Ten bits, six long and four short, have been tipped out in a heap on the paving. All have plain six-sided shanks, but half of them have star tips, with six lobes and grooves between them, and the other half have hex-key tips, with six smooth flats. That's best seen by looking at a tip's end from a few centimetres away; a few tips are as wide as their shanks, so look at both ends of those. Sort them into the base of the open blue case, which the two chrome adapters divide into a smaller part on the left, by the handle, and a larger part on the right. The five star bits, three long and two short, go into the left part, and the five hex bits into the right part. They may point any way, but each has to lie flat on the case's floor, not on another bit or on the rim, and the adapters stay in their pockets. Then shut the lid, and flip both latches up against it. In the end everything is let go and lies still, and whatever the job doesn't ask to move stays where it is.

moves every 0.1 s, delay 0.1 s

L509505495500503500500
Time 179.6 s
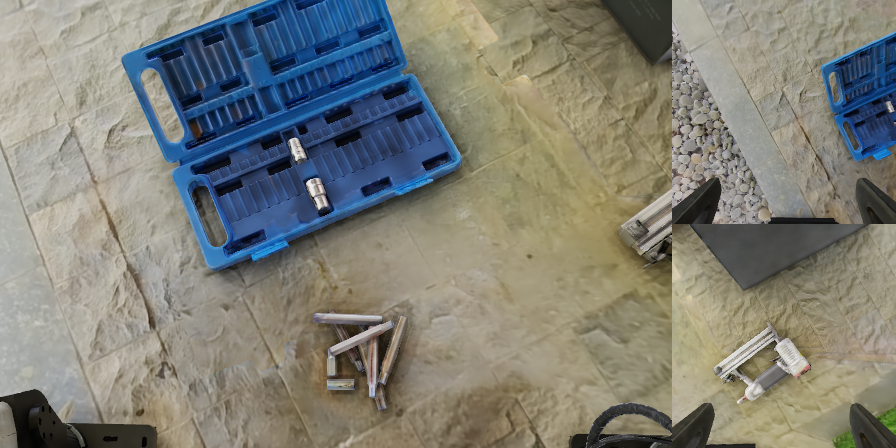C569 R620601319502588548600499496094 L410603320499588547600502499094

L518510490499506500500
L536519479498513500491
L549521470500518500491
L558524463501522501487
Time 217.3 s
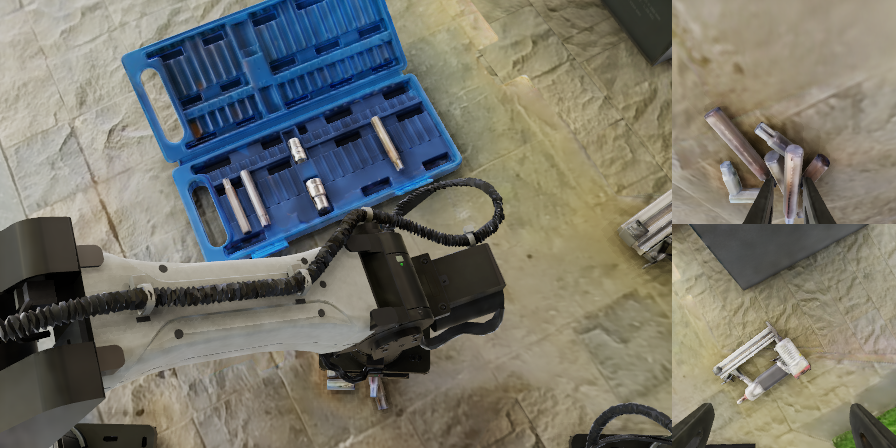C569 R620601319502588548600499496094 L502675277499600498600501496021

L502501495
L501501496
L501501497
hold
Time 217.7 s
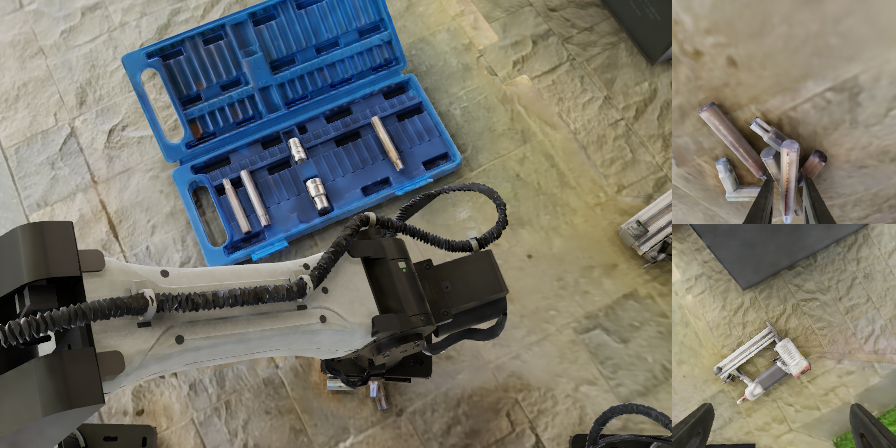C569 R620601319502588548600499496094 L503675275499600498600501496021

hold
hold
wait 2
L500500500501501500480
L500500500501501500480
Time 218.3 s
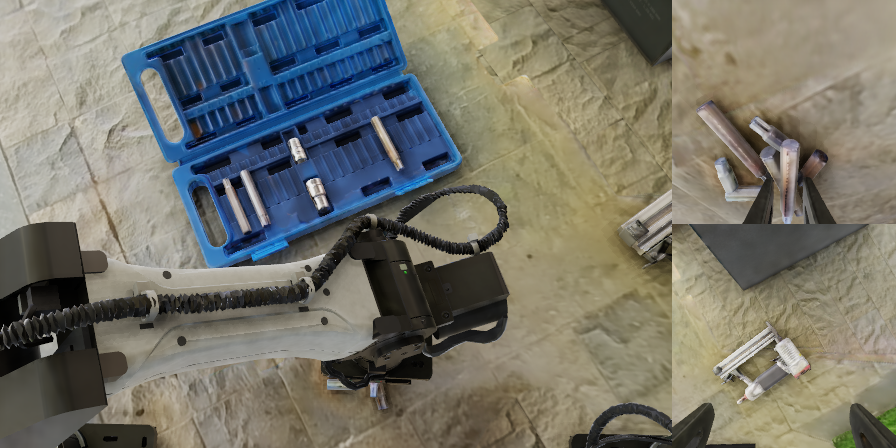C569 R620601319502588548600499496094 L503675275499600498600501496015

L499500500500501500491
L499500500500500500491
L499500500500500500491
L499487500
L499474500
L499452507500499500491
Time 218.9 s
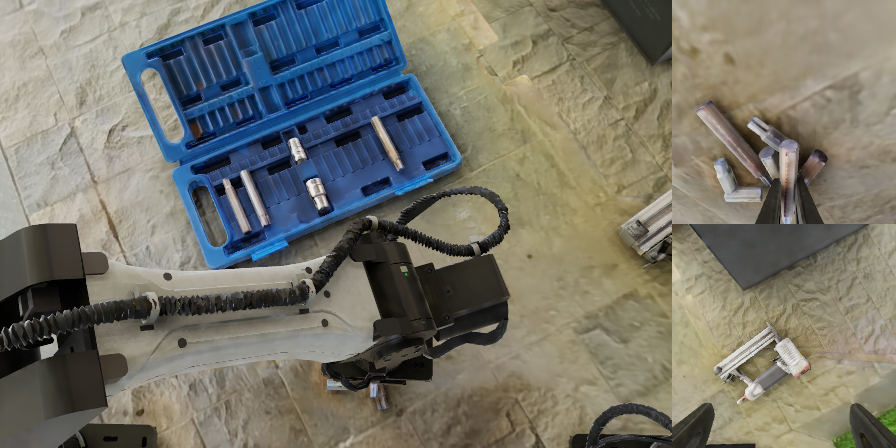C569 R620601319502588548600499496094 L502675275498600499600502495010

L500432514500497499491
L499437540501492496491
L492452562501486495491
L484471578500483496491
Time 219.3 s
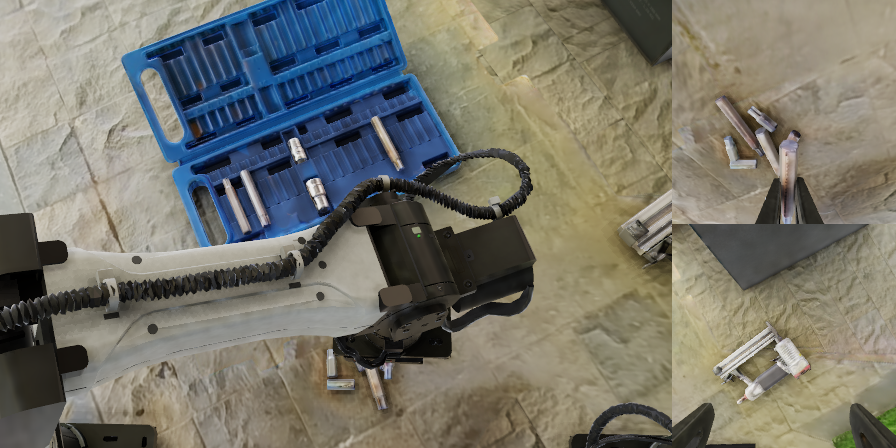C569 R620601319502588548600499496094 L506662285502600500600498503010

L485482580499483496491
L491491578499485496491
L494496575498486496491
L495495575499486495491
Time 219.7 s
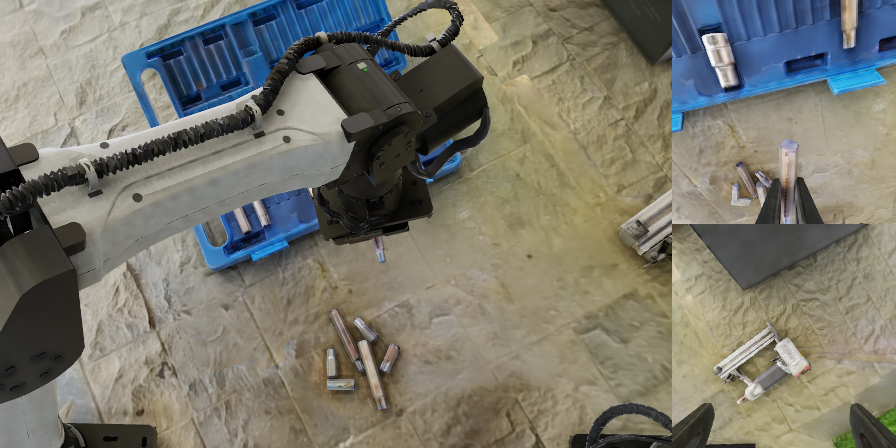C569 R620601319502588548600499496094 L502659313505600503597494525010

L496492575499485494491
L497505557499489495491
L497520539498492496491
L499528513496496497491
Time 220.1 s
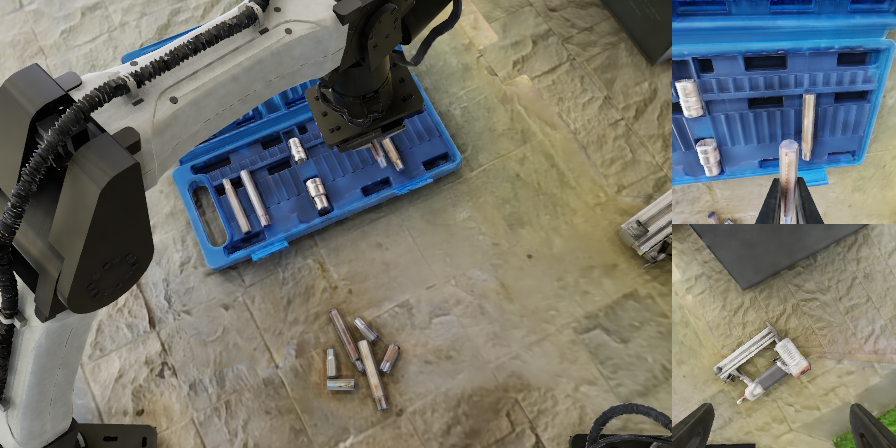C569 R620601319502588548600499496094 L500662335507600506591491540010

L507527504498499496491
L509514501499500495491
L509505503500500495491
L510499504500500495491
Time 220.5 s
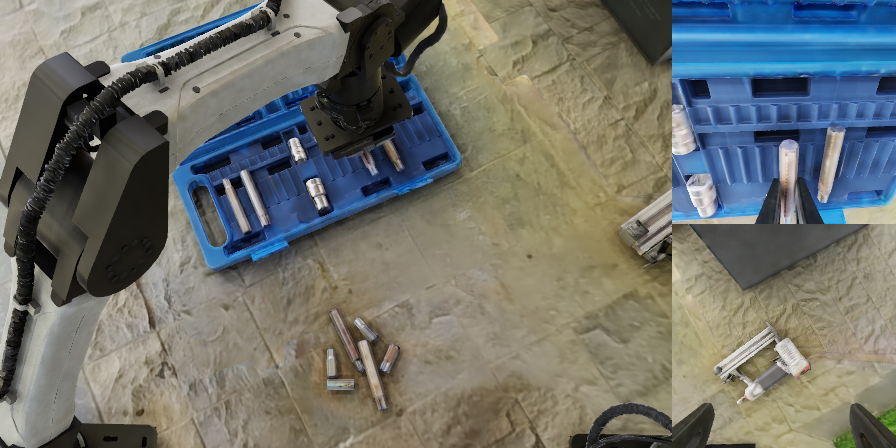C569 R620601319502588548600499496094 L500669336506600504591493540010

L508499502500500495491
L508499501499500495491
L508499501499500496491
L506499501499500497491
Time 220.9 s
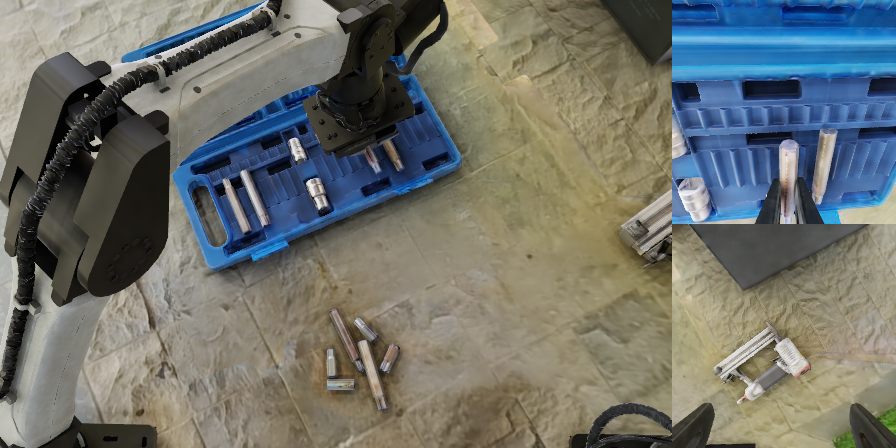C569 R620601319502588548600499496094 L501669336508600504591491540010

L504499501
L503498502
L502496503
L502496503
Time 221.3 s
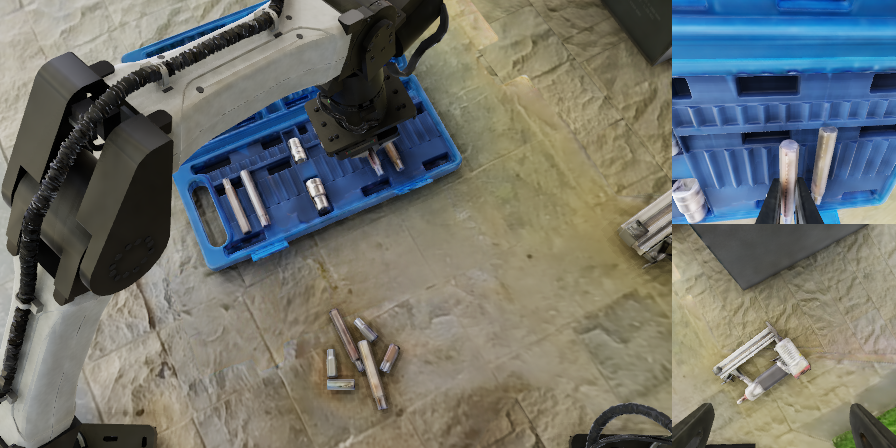C569 R620601319502588548600499496094 L502670336509600503591491540010

L501497503
L500498502
hold
hold
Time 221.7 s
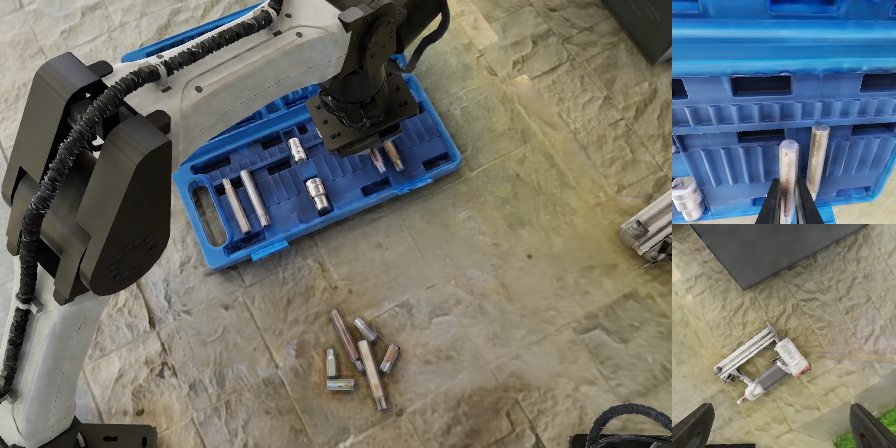C569 R620601319502588548600499496094 L502669336510599504591490540010

L499504501
L500509500
L499509500
L498508499
L497508497499499501514
L496507496499499501507
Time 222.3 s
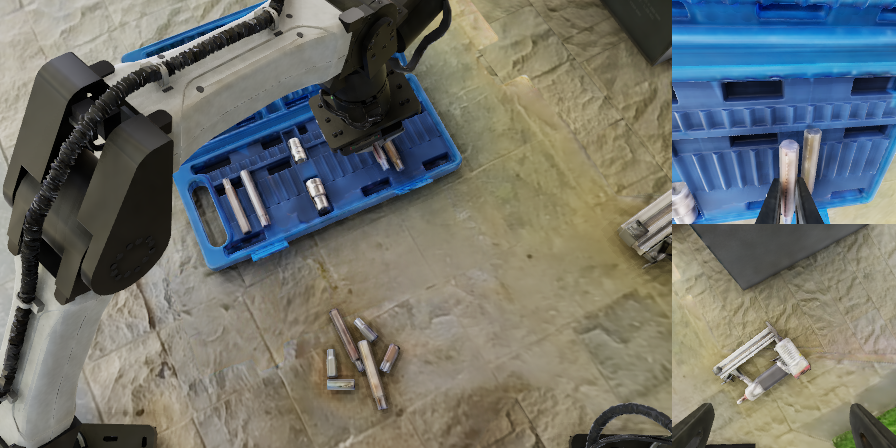C569 R620601319502588548600499496094 L503669337511599505591488540011

L496507496498500501505
L495508495
L496505496
L497505496
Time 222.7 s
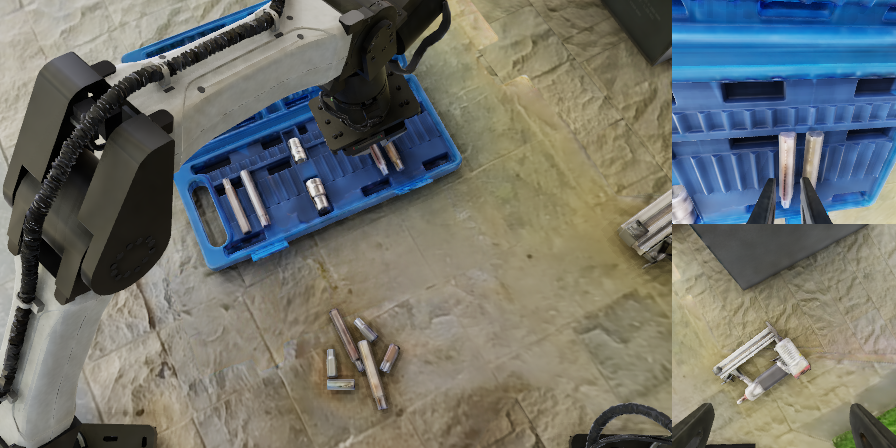C569 R620601319502588548600499496094 L503670337511599505591488540018

L498502498
L499489500
L500477500
L501461488
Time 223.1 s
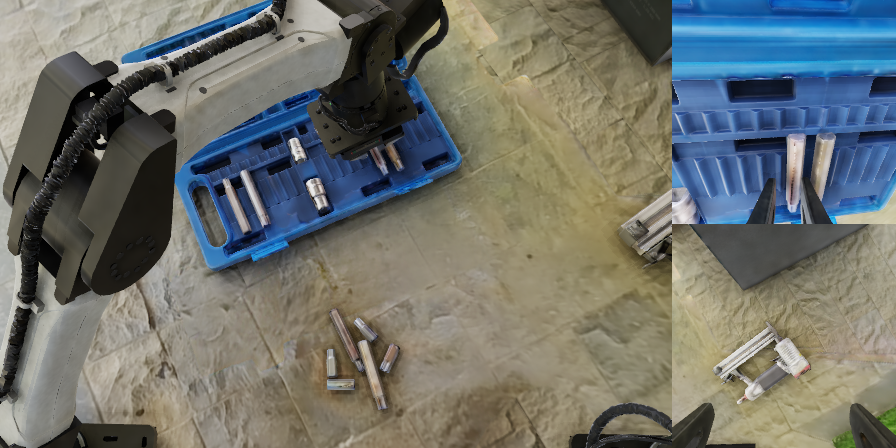C569 R620601319502588548600499496094 L502671336510599504591490541018

L502448477500501501500
L501455452499503503500
L504458432500504502500
L504466418500505502505
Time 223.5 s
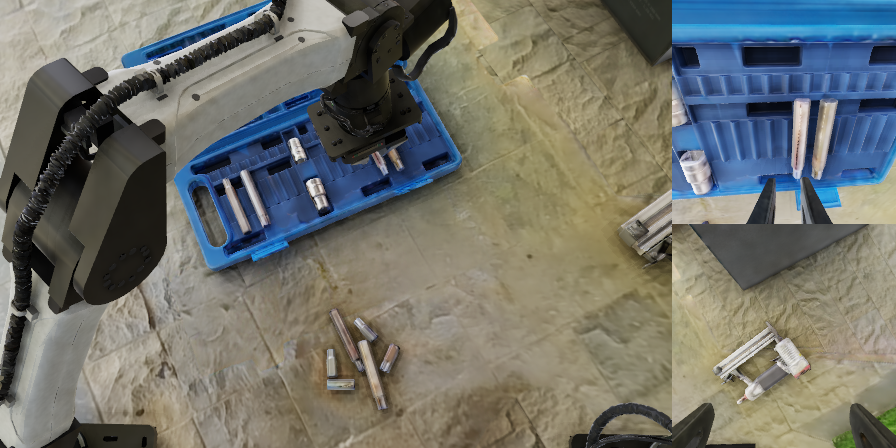C569 R620601319502588548600499496094 L503664326508600501592493538018

L503476418500504503505
L503483426502502503505
L504486430503501502500
L504485432504501501500
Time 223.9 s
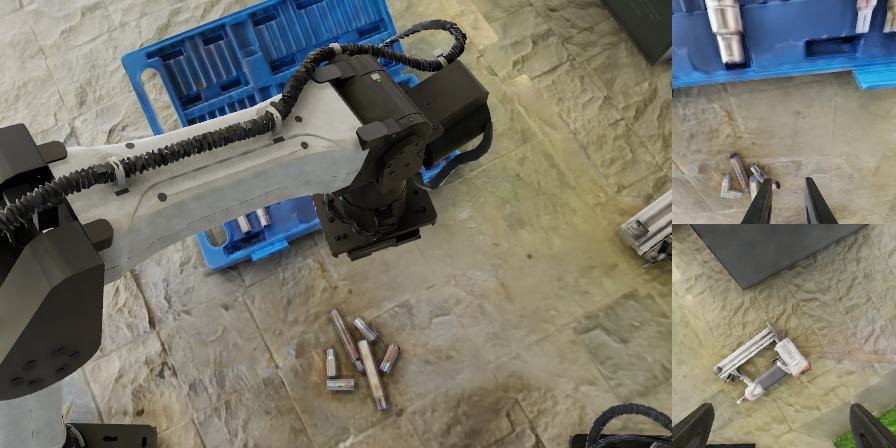C569 R620601319502588548600499496094 L503662300502600496595499531023

L505483433504501501500
L505487435505500500505
L503493437504499501505
L500510458504498500500
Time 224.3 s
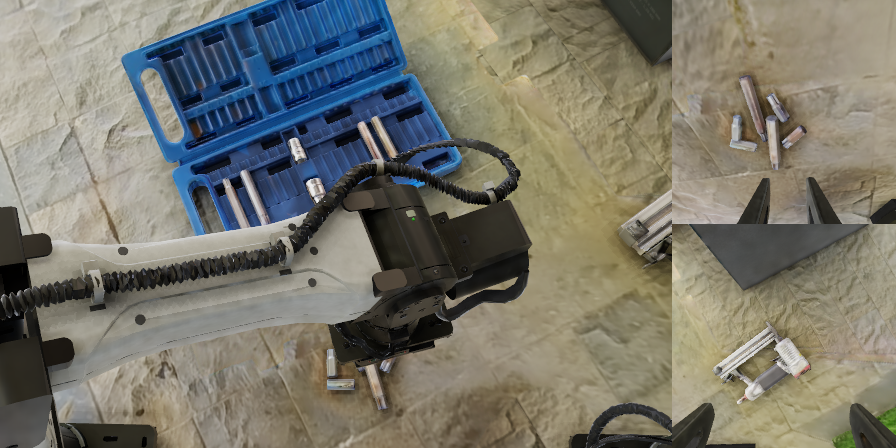C569 R620601319502588548600499496094 L504662275498600495597503525026

L500523480505496499500
L501528499505496497500
L504529508505496496500
L505525511505498496500
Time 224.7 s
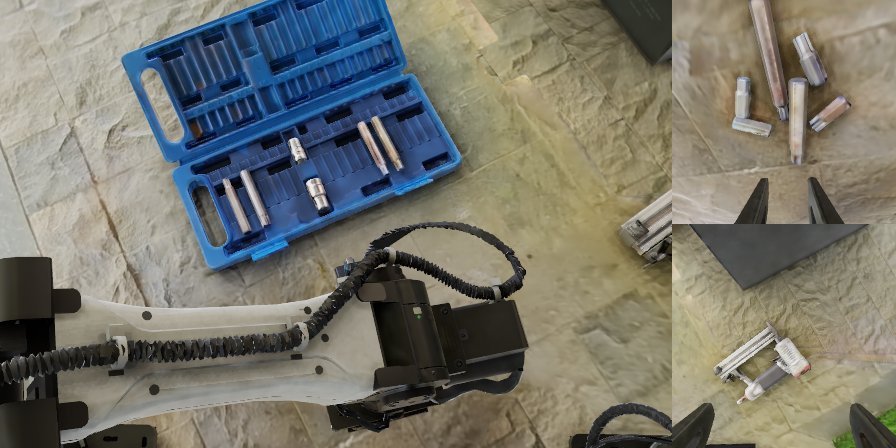C569 R620601319502588548600499496094 L503671265496600495597505525027

L503523511505498498500
L502513511504499499500
L502505510504499499500
L500500510504499500500
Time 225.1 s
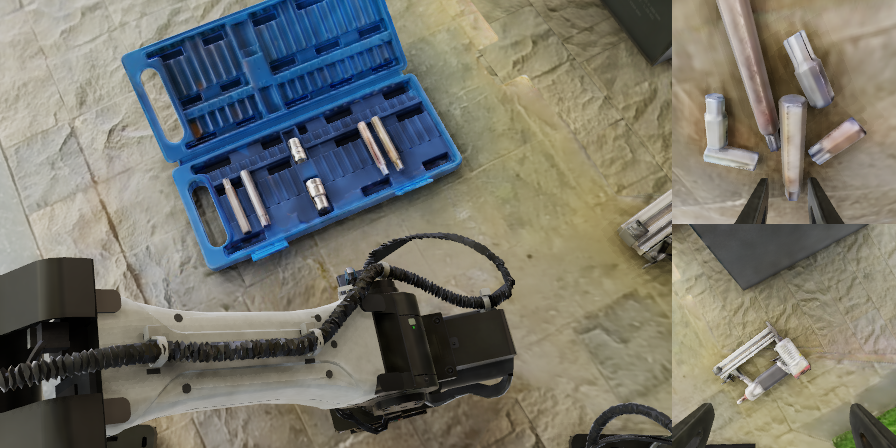C569 R620601319502588548600499496094 L504678266499600495597502526027

L498500508504499501500
L496500508504499502500
L496500508504499502500
L496500507503499502500
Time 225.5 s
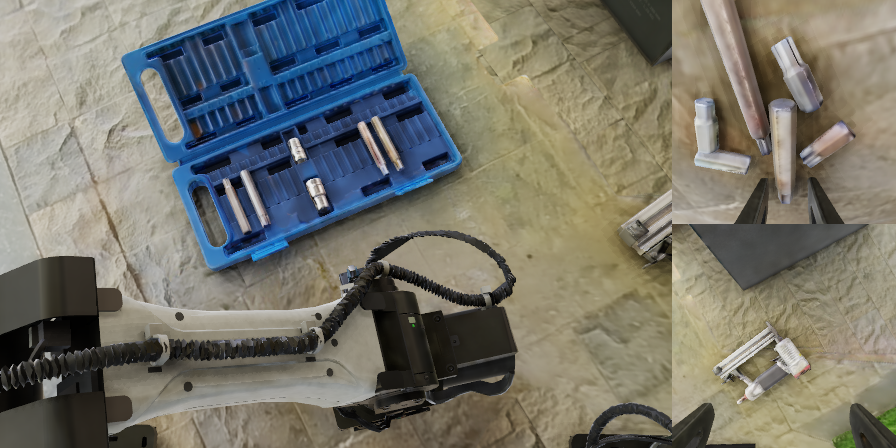C569 R620601319502588548600499496094 L504678266500600497597501526027

L497500504
L497500502
L498499500
L498499499
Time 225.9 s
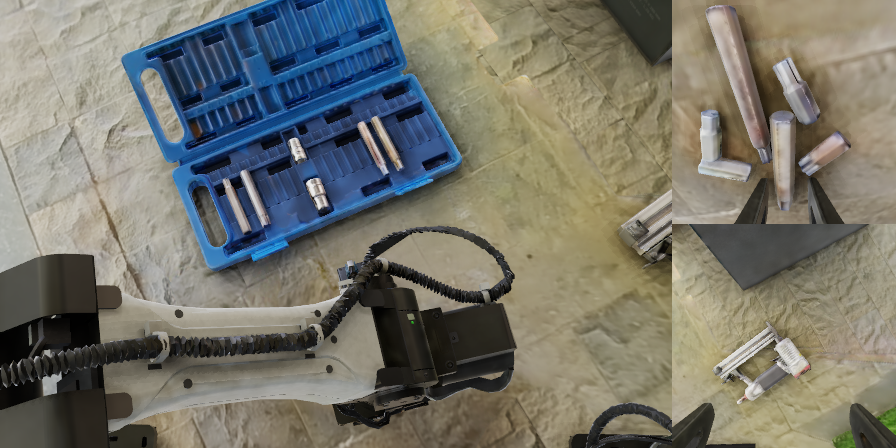C569 R620601319502588548600499496094 L504678268500600499596501527027

L498500499
L498500499
L498500499
L498500499
L498499499
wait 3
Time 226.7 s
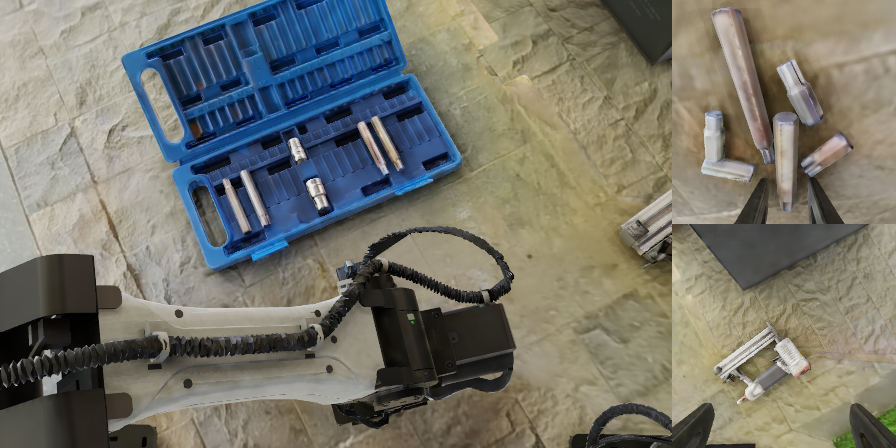C569 R620601319502588548600499496094 L503678268499600499596501527027

hold
hold
hold
L501500500500500499473
L501500500500500499473
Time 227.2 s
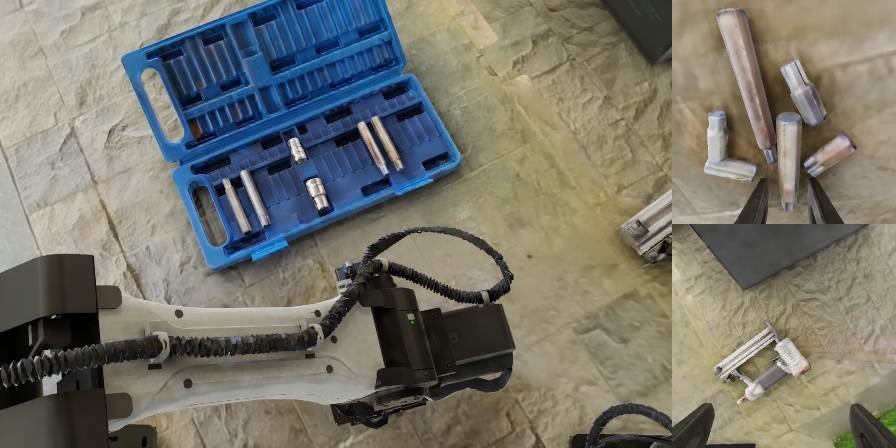C569 R620601319502588548600499496094 L503678268498600499596502527012

L501500500500500499489
L501500500500500499489
L501500500500500499489
L501488500
L501477500
L501456501
L504435502
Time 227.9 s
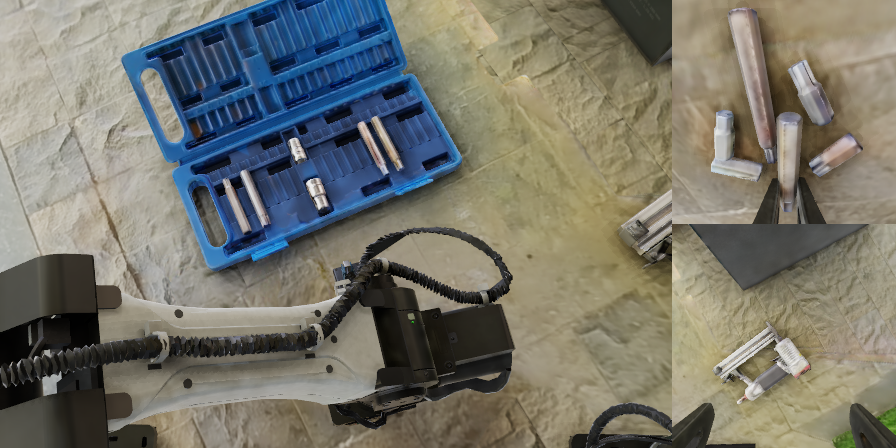C569 R620601319502588548600499496094 L502676268495600498596505527012

L503433523501499496490
L497441542501498496490
L488464561501497498490
L485479568500498500490
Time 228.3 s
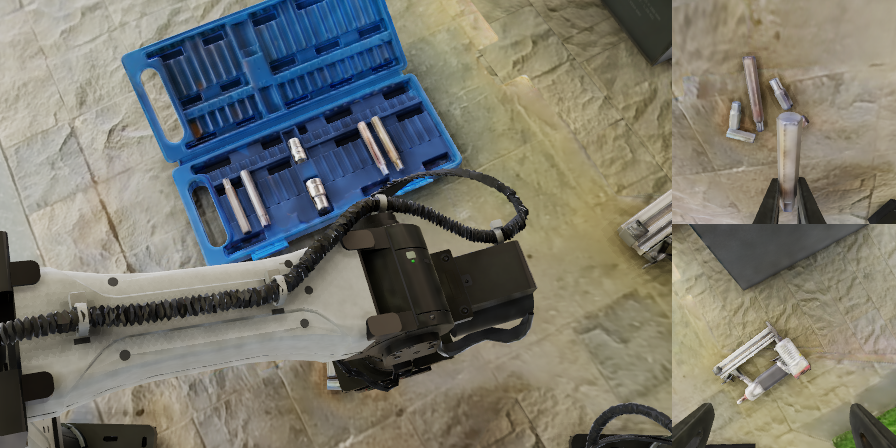C569 R620601319502588548600499496094 L504660280500600500594500534012

L488488568501501499490
L493494569501502499490
L494498569501503499490
L495498570501503499490
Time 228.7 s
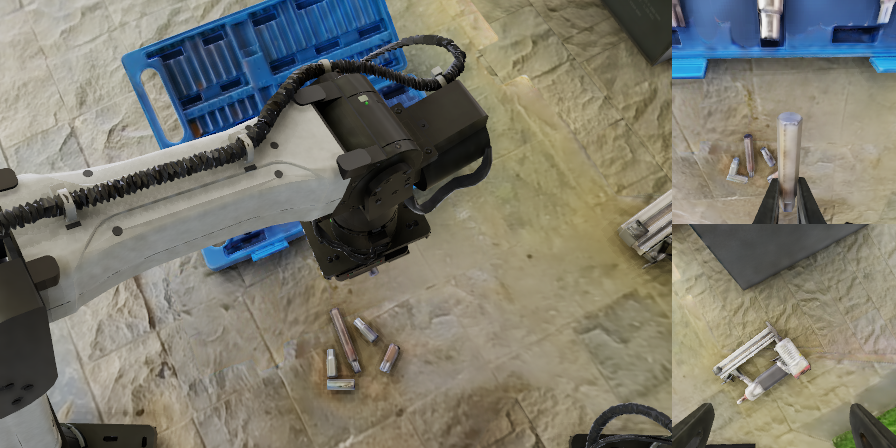C569 R620601319502588548600499496094 L500658305501600500591499541012

L496498570501503499490
L496499569501503499490
L497514548500504499490
L498529528500504500490
